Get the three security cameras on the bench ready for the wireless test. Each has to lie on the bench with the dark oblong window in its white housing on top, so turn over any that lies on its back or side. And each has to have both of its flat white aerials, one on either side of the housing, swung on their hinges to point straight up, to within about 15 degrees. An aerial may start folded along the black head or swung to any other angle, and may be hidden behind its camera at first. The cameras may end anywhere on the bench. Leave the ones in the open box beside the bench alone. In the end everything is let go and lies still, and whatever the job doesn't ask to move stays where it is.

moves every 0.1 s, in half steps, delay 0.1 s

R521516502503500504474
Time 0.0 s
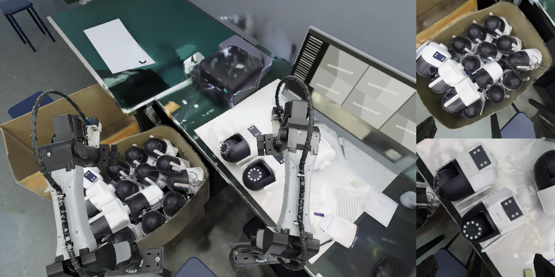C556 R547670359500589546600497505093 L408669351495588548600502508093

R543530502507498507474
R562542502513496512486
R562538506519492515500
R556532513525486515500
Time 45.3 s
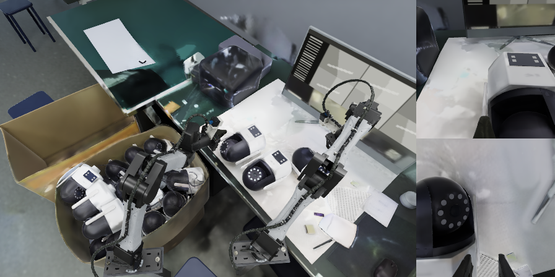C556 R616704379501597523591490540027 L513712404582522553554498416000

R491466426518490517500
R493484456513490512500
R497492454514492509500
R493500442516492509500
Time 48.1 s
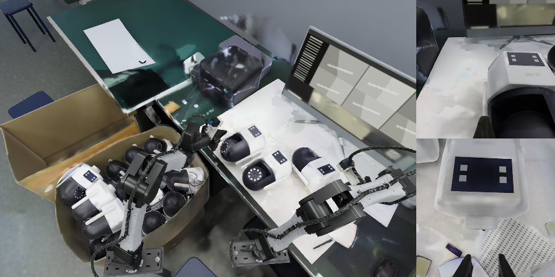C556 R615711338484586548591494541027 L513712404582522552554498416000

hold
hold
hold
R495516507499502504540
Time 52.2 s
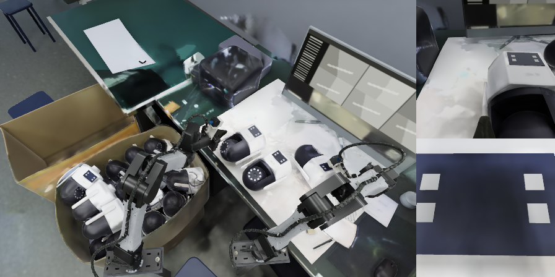C556 R613725349483586547595502531047 L513712404582522552554498416000

R581516549525536501490
R577514540524532499490
R574512534522526496490
R561508529519518492490
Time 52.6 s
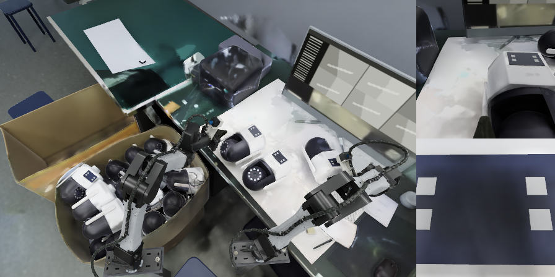C556 R621727355487582556599505515047 L513712404582522552554498416000

R560506525515516491490
R562504522514514487490
R561504520512514487490
R563504520511512485490
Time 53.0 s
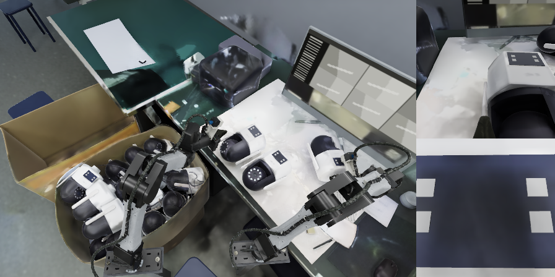C556 R624728356489580559599508509047 L513712404582522552554498416000

R563502520511512484490
R565504518511510482490
R565506520511510482490
R561506518511508482490
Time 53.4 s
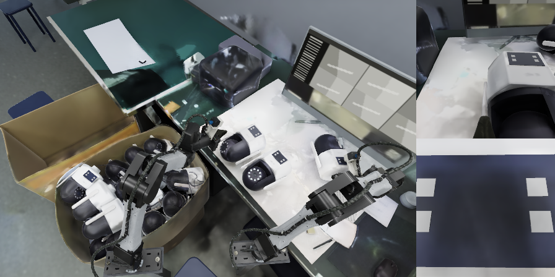C556 R626728357490579561600509504047 L513712404582522552554498416000

R554506516510506480490
R547506513508502480490
R545506511509502482490
R543506512507500482490
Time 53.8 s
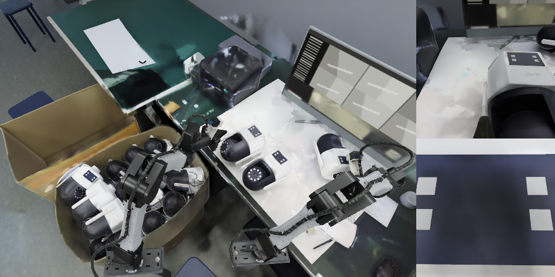C556 R628728358492578562600509502047 L513712404582522552554498416000

R543506512507500482490
R543506512507500482490
R541504510506500480490
R538506509507500482490
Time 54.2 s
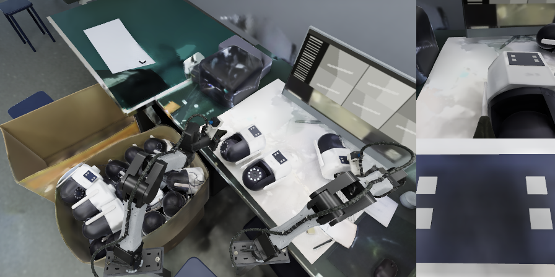C556 R629728358492578562600509501047 L513712404582522552554498416000

R538506509507500482490
R536504509507500482490
R535504509504500481490
R532504508503500483490
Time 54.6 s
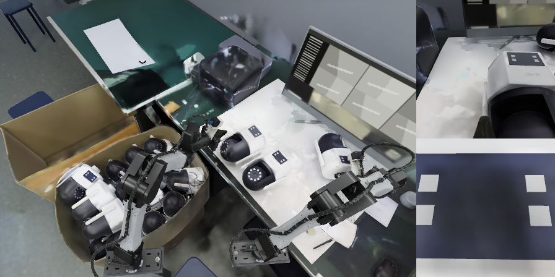C556 R629728359493577563600509501047 L513712404582522552554498416000

R530504506503500483490
R530504506503500483490
R528504507503500483490
R528504507501500484490
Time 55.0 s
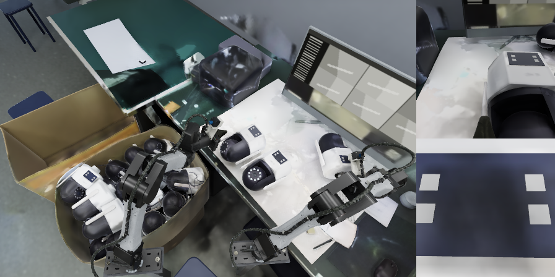C556 R630728359493577564600508501047 L513712404582522552554498416000

R525504505501500485490
R525504505501500485490
R525504505501500485490
R525504505501500485490
R525504505501500485490
R525504505501500485490
R525504505501500485490
R525504505501500485490
R525504505501500485490
R524504505501500485490
R513502504501500494521
R500500500500500500521
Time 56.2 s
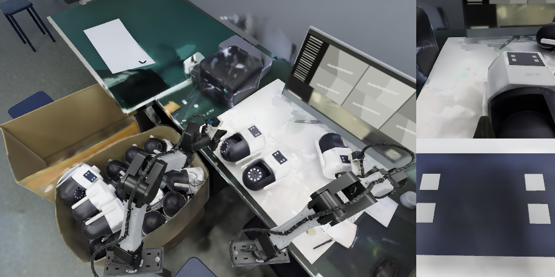C556 R630728359494576564600507502048 L513712404582522552554498416000

R503480483500500500519
R489448464
R482424461497502496500
R470412461492504491500
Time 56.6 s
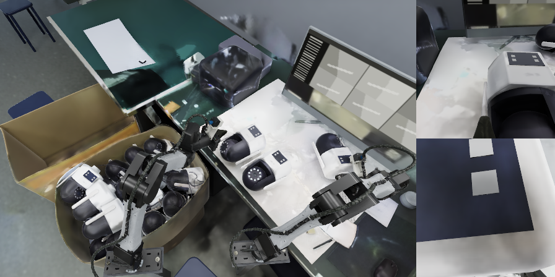C556 R634730357497578563600504500067 L513712404582522552554498416000

R447396470486508480500
R433386473482510473500
R424394485479514467500
R425406494477518466500
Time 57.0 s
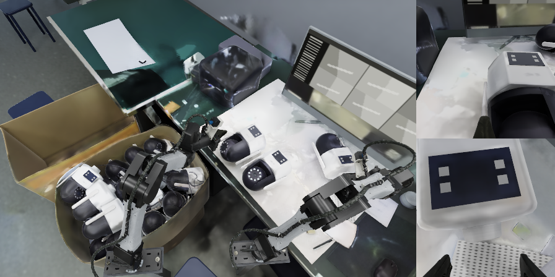C556 R631719352510582557599491496067 L513712404582522552554498416000

R428430506475520466500
R433444511475524466500
R437460521475526464500
R444466525475528464500
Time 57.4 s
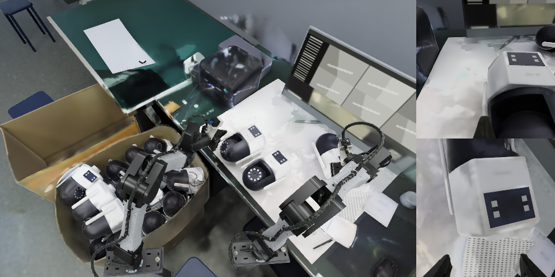C556 R621710357529584545595470495067 L513712404582522552554498416000

R452474536476530462500
R462480542478532460500
R477484517486528470500
R487498519484528471500
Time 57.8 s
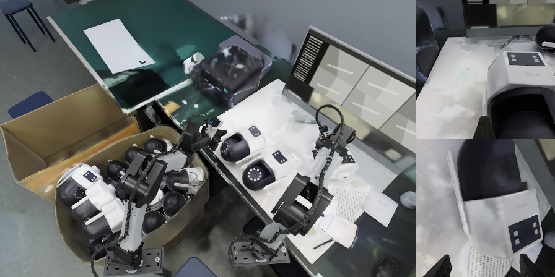C556 R612708369548581533587451494067 L513712404582522552554498416000

R493506524484530471500
R491504526485524475500
R486498544486520472500
R497490545489522467500
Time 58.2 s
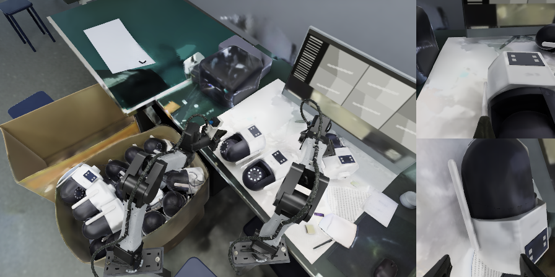C556 R609713376560577520580440493067 L513712404582522552554498416000

R502486538490522469500
R498500541487520468500
R498502543485520466500
R503498534486520470500
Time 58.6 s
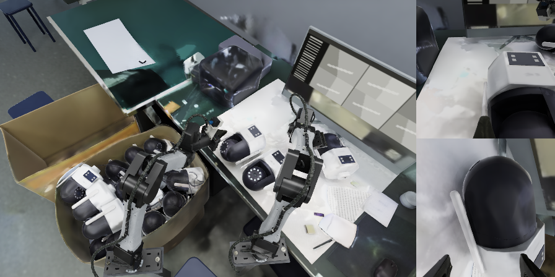C556 R609717387572568511569428493067 L513712404582522552554498416000

R500502533484520469500
R500498522482520469500
R502496518484518471500
R498498509482516471500
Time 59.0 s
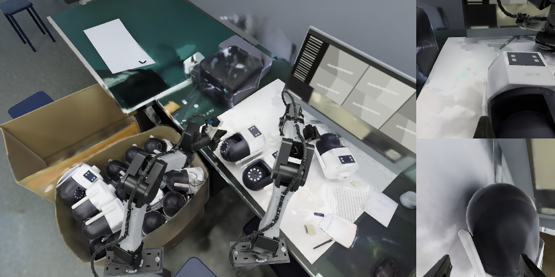C556 R610722396581559503559419493067 L513712404582522552554498416000

R496492499480516473500
R497488496483514475500
R495484495484512479500
R495480487484510483500
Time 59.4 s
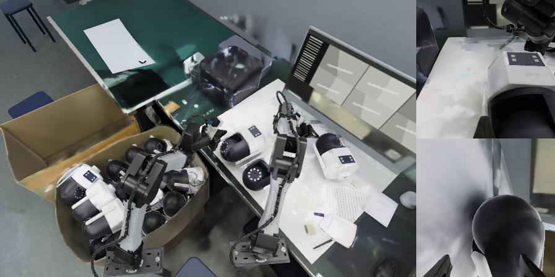C556 R610727401588547493547412496067 L513712404582522552554498416000

R491478485484510483500
R488480480484510481500
R486484480482512479500
R484488479479510478500
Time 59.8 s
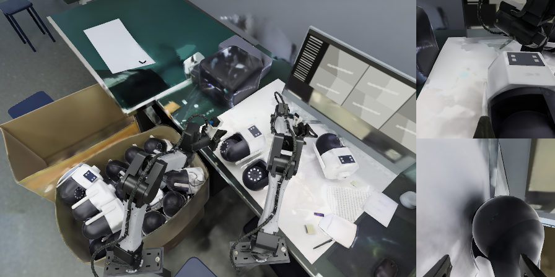C556 R610729402591540488540408497067 L513712404582522552554498416000

R485482478482510481500
R489474474485506487500
R493464477490504490500
R494462481491502494500
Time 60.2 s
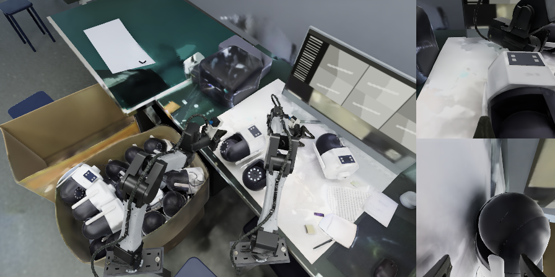C556 R609731402593533483534406500067 L513712404582522552554498416000

R495464483491502494500
R495466483491502496500
R495468487493500497500
R494476491494500499500
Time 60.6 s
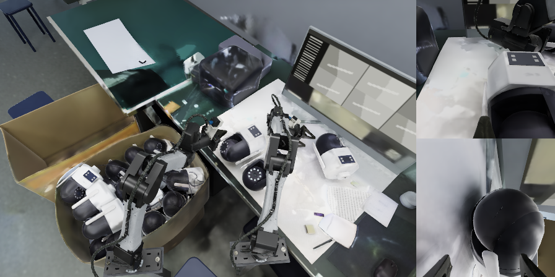C556 R609730401593531481532405502067 L513712404582522552554498416000

R495478493
R497480496
R500480500
R500482502
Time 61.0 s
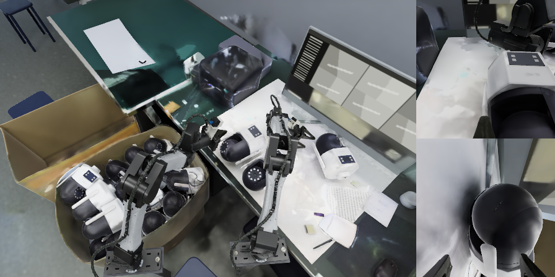C556 R608729400593530480532405506067 L513712404582522552554498416000

R503484504
R503490504
hold
hold
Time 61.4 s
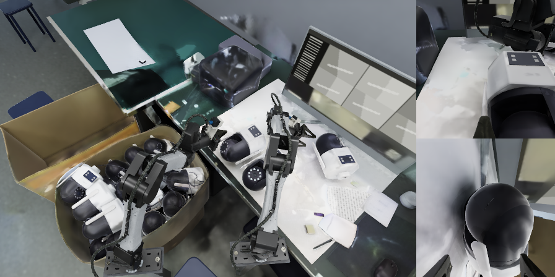C556 R608727400593530481531405504067 L513712404582522552554498416000

R500504500
R500504500
R500504500
R500504500
R500504500
R500504500
R500504500
R500504500
R507512496494502499460
R515516491487504498460
R516522489481504498479
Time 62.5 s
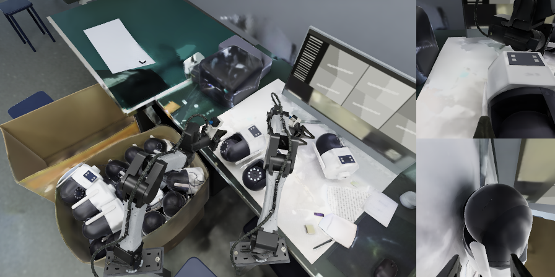C556 R608725400594530481531405503039 L513712404582522552554498416000

R517538484475504497500
R514550479473504499500
R514548479478504500500
R517540482484502501500
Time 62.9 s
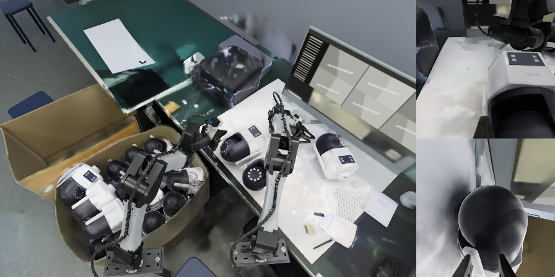C556 R610725400594528479530405506028 L513712404582522552554498416000

R520532486487502498500
R520534486487502498500
R514530487488500500500
R511530485486500501500
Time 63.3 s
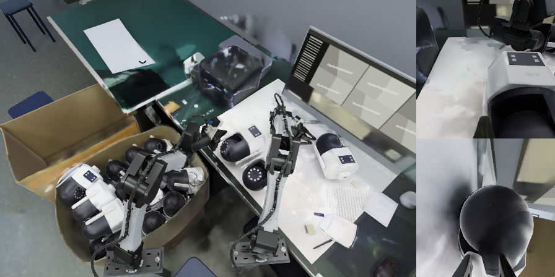C556 R611727400593528478530405507028 L513712404582522552554498416000

R511526484486500501500
R509518486490502500500
R509516486490502500500
R509514486490502500500
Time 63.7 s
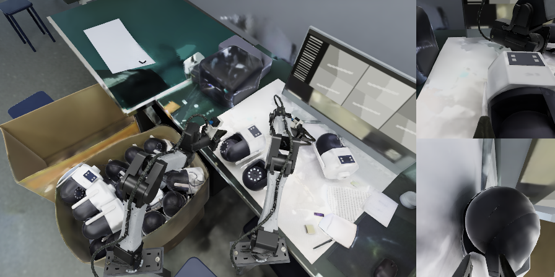C556 R611729400594528478530405509028 L513712404582522552554498416000

R510514488492502500500
R510512488492502500500
R508512488492502500500
R504512491492502500500
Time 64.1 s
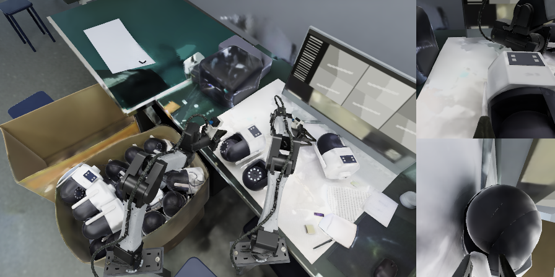C556 R613729399593527477530405509028 L513712404582522552554498416000

R497512496
R489512504
R489508508
R492502510
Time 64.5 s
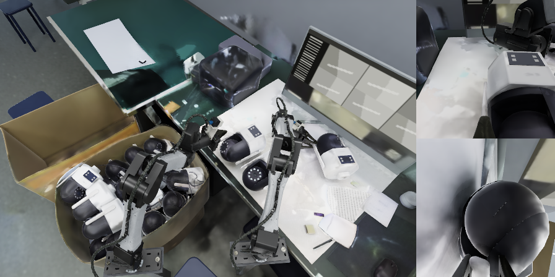C556 R614730397593526475530406514028 L513712404582522552554498416000

R496498509506498501500
R497498507506498501500
R497498505
R496498503
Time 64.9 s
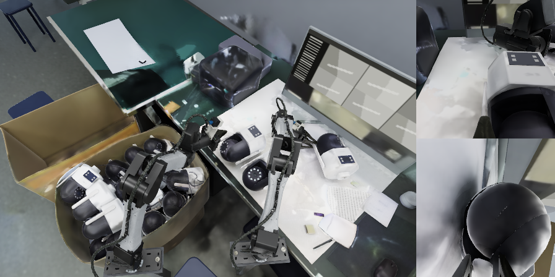C556 R614731397593526475530405513028 L513712404582522552554498416000

R496494503
R498490502
R498490502
R498488502
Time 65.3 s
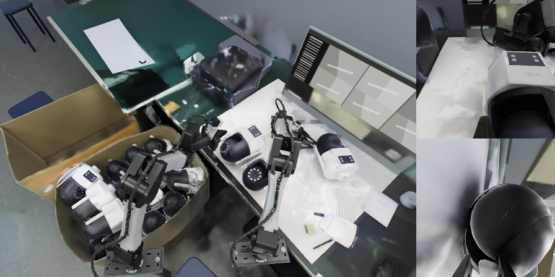C556 R614732397593526475530405513028 L513712404582522552554498416000

R498488502
R498486502
R498490500
R500496500
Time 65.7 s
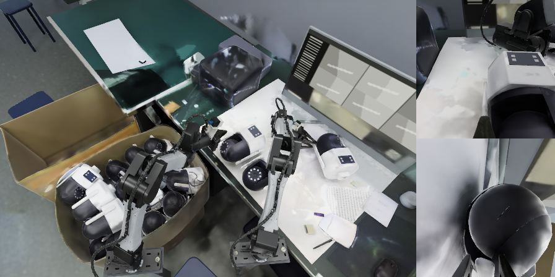C556 R613731398593527476530405512028 L513712404582522552554498416000

hold
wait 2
R500508498
R499514496
R499514496
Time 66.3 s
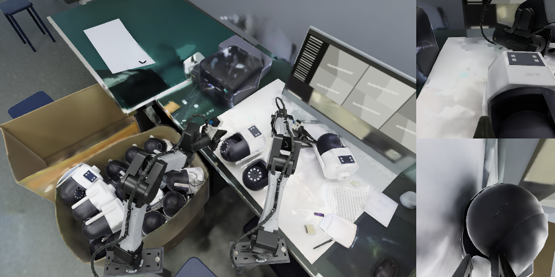C556 R613730397593527476530405512028 L513712404582522552554498416000

R500510498
R500504500
hold
hold
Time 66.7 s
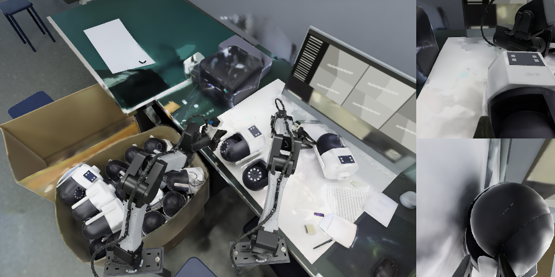C556 R613731397593527476530406513028 L513712404582522552554498416000

hold
hold
R500502500502502500472
R500502500500502500472
